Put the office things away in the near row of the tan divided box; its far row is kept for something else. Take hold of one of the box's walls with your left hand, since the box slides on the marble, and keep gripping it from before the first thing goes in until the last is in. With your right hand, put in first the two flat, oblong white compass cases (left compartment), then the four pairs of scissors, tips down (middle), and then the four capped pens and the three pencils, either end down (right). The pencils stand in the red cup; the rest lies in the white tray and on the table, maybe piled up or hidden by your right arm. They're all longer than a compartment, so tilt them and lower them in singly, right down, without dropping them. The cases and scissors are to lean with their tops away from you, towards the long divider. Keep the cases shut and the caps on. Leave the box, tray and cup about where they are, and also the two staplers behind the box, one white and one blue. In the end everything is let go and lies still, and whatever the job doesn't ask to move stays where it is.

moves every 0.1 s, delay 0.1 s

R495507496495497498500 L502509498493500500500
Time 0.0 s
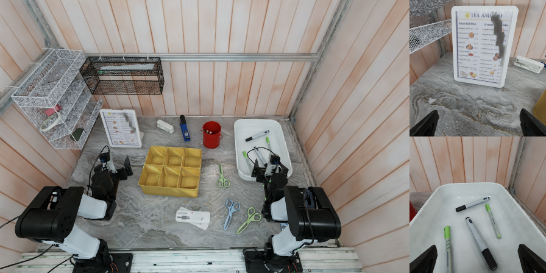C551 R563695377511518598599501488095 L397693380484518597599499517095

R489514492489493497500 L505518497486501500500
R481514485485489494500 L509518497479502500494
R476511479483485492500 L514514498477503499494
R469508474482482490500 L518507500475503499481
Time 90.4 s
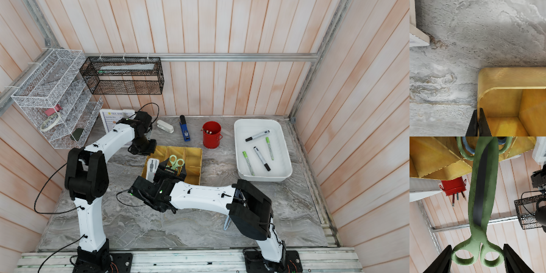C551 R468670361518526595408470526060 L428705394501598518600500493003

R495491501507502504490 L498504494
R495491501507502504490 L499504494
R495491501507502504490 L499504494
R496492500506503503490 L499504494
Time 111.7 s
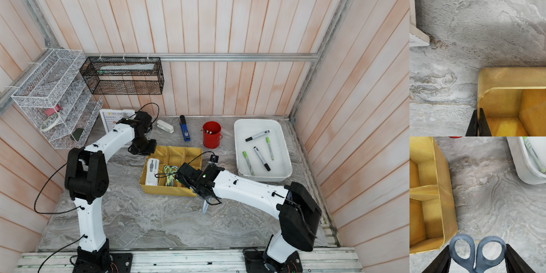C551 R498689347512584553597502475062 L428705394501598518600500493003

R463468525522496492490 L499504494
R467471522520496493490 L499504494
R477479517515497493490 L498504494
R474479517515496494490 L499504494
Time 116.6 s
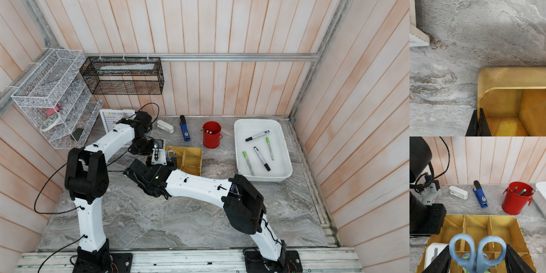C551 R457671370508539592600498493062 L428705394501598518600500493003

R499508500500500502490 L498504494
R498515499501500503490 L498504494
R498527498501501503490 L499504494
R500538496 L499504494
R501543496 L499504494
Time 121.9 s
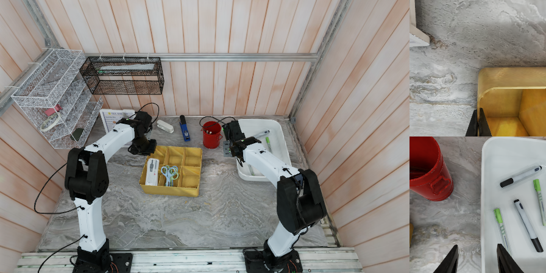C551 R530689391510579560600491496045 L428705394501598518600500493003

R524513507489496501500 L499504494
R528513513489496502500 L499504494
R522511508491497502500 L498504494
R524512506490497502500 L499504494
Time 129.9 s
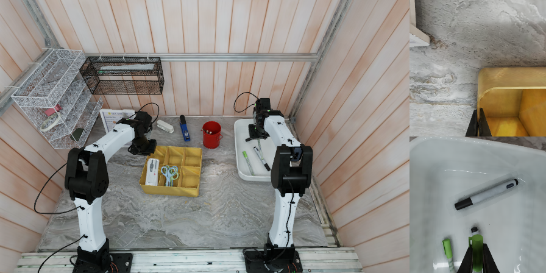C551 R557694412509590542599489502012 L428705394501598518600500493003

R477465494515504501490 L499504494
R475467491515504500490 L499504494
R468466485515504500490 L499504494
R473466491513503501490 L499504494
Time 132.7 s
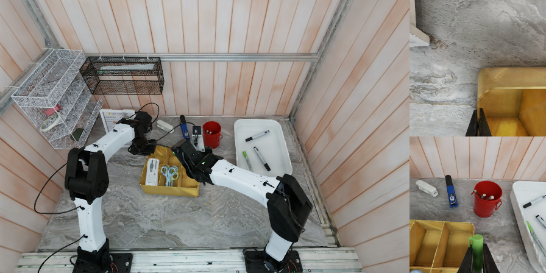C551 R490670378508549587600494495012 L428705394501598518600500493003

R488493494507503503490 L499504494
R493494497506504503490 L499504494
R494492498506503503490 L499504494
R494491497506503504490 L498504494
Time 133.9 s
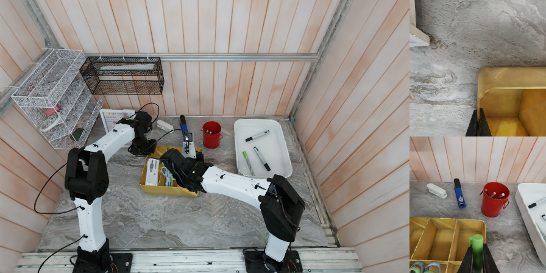C551 R483671374507544590600495495012 L428705394501598518600500493003

R498490501504502503490 L499504494
R499490501504502503490 L499504494
R499490501504502503490 L498504494
R499490501504502503490 L499504494
R499490501503502503490 L499504494
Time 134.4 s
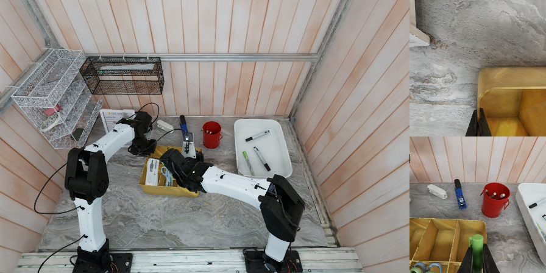C551 R483671374507544590600496494012 L428705394501598518600500493003

R499491501503502503490 L499504494
R499491500503502503490 L498504494
R499491500503502503490 L498504494
R499491501503502502490 L499504494
R499491501503502502490 L499504494
R499491501503502503490 L499504494
R499491501503502503490 L498504494
R499491501503502503490 L499504494
R499491501503502502490 L499504494
R499491500503502502490 L499504494
R499491500503502502490 L498504494
R499491500503502502490 L498504494
R499491500503502502490 L499504494
R499491501503502502490 L499504494
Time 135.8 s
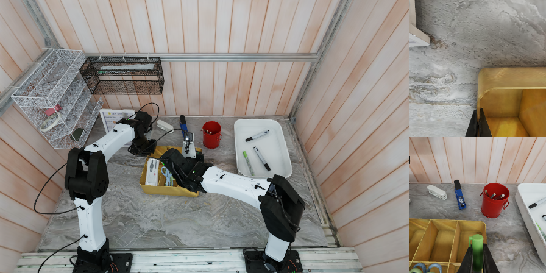C551 R483670374507543590600496494012 L428705394501598518600500493003

R499492501503501502490 L499504494
R498492500503501502490 L499504494
R498499500504502504490 L498504494
R498507500505502506490 L498504494
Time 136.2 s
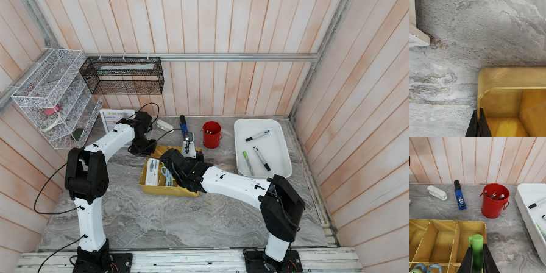C551 R483670374507543590600497494012 L428705394501598518600500493003

R500520498504502505490 L499504494
R502532496503502504490 L499504494
R502535495503502503490 L499504494
R502535495504502504490 L498504494
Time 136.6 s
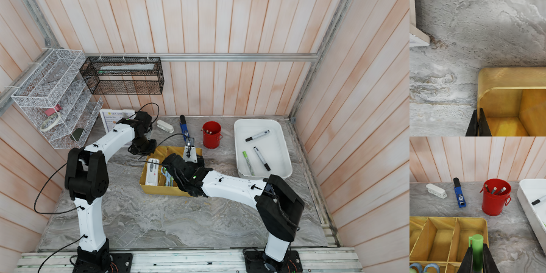C551 R483677374507542591600499493012 L428705394501598518600500493003

R502535495504502504490 L499504494
R503533495504502504490 L499504494
R503528496503502503490 L499504494
R503523496503502501490 L499504494
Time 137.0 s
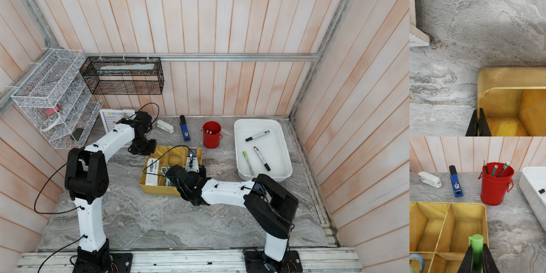C551 R485691372507542590600498493012 L428705394501598518600500493003

R502512497503502502490 L499504494
R501504498503502502490 L499504494
R501499499503502502514 L498504494
R501499499502501501513 L499504494
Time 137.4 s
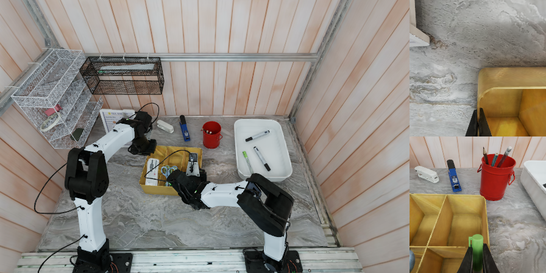C551 R485695371508541591600498492013 L428705394501598518600500493003

R502500498502501501511 L498504494
R502500498 L499504494
R502501498 L499504494
R502501498 L499504494
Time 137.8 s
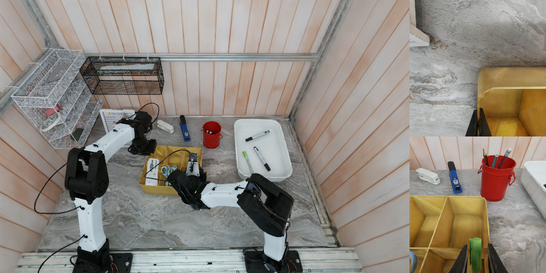C551 R485695371507541591600499492024 L428705394501598518600500493003

R505499488498501497500 L499504494
R507498478494500495500 L499504494
R507492479488495496500 L499504494
R506480485484490500500 L498504494
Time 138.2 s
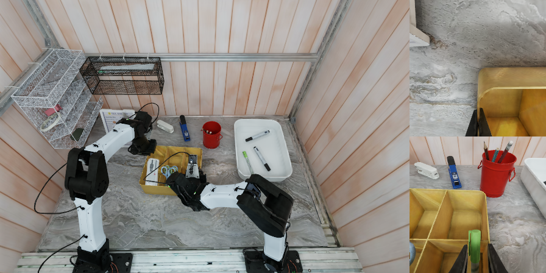C551 R485697368508544589600495494024 L428705394501598518600500493003

R517475501483489503509 L498504494
R526479511482489504509 L499504494
R531490514482490501505 L499504494
R531499512482489499505 L499504494
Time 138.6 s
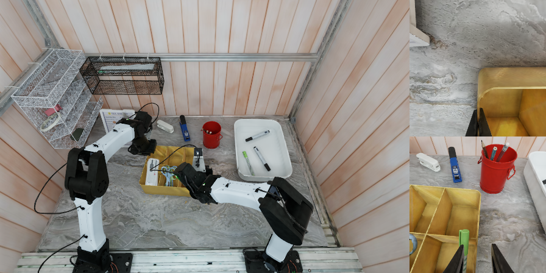C551 R492691369501557582600498500032 L428705394501598518600500493003

R529502510483488499505 L499504494
R529498512484487501500 L499504494
R518493507489489502500 L499504494
R520492509490490503500 L498504494
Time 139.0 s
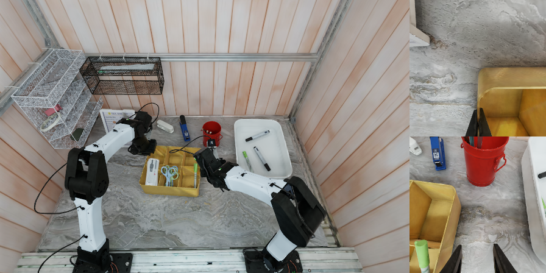C551 R504694375498571571600497505037 L428705394501598518600500493003

R521493510490490504500 L498504494
R527493514488490504500 L499504494
R522491511491492504500 L499504494
R520494509490492504505 L499504494
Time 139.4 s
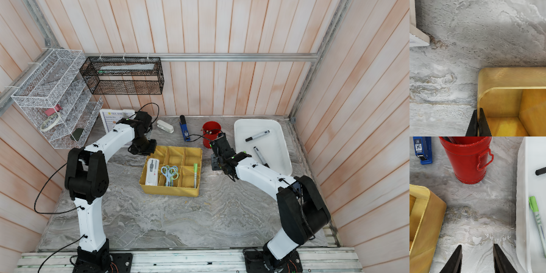C551 R515694380494578562600501508037 L428705394501598518600500493003

R520500507487491503505 L499504494
R527504511485491503500 L499504494
R523505508488493502500 L498504494
R522508505486492503500 L498504494
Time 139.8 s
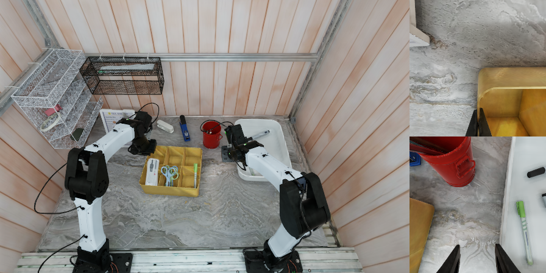C551 R526693387491584553599505509041 L428705394501598518600500493003

R522509504484492503500 L499504494
R527509510482492504500 L499504494
R521507506486494503500 L499504494
R520510505486494503500 L499504494
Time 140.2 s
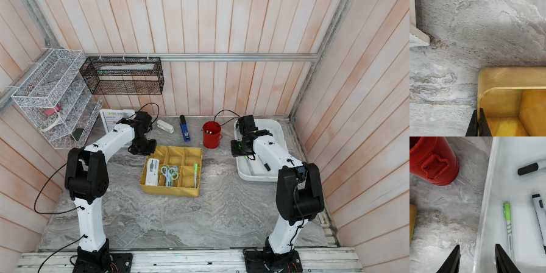C551 R534695391488590543599508511041 L428705394501598518600500493003

R516511504486493503500 L499504494
R516510508487493503500 L499504494
R515509505489495503500 L498504494
R513509499489495502500 L498504494
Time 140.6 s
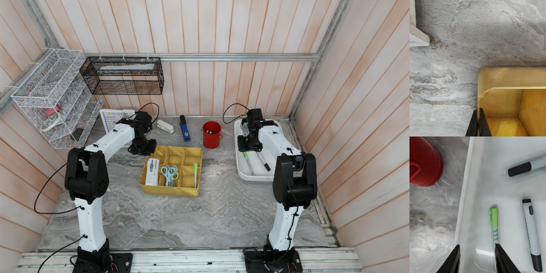C551 R541698396486594532599510512041 L428705394501598518600500493003

R507509497490495502500 L499504494
R504509498491494503500 L499504494
R503510497491495503500 L499504494
R503508496492495503500 L498504494
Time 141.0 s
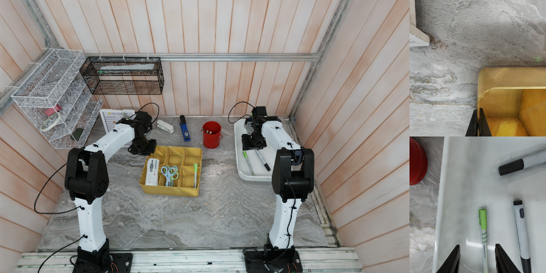C551 R545701398486596525599511513041 L428705394501598518600500493003

R502504495494497503500 L499504494
R502504495494497503500 L499504494
R501504496494497503500 L499504494
R501506499494497503500 L499504494
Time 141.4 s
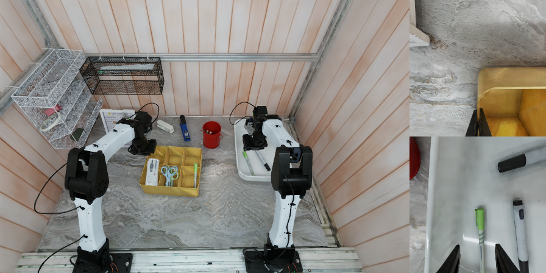C551 R547702399486597521598512514041 L428705394501598518600500493003

R501507497494497503500 L498504494
R500505495495497503500 L499504494
R498502494496497503500 L499504494
R497500494497498503500 L499504494
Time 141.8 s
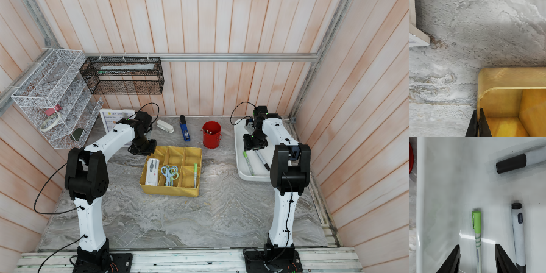C551 R548704399486597518598512515041 L428705394501598518600500493003

R497499495497498503500 L499504494
R497500496497498503500 L499504494
R497500496498498503500 L498504494
R497500495498498503500 L498504494
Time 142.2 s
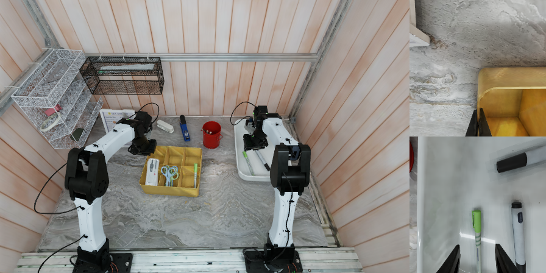C551 R548704399485597517598512516041 L428705394501598518600500493003

R497501495497499503500 L499504494
R497501495497499503500 L499504494
R497501495497499503500 L499504494
R497501495497499503500 L498504494
R497501495498499503500 L499504494
R498501496498499503500 L499504494
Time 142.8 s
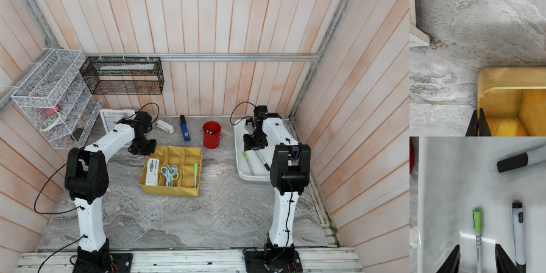C551 R548704399485597517598513516041 L428705394501598518600500493003

R499500497 L499504494
R499500497 L498504494
R499500498 L498504494
R499500498 L499504494
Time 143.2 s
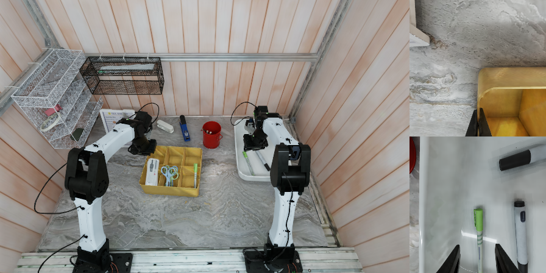C551 R548704399484597516598514516041 L428705394501598518600500493003

R499500498 L499504494
L499504494
L499504494
L499504494
L499504494
R498509501500498501500 L498504494
R496518504501496501500 L499504494
R495529503500496501500 L499504494
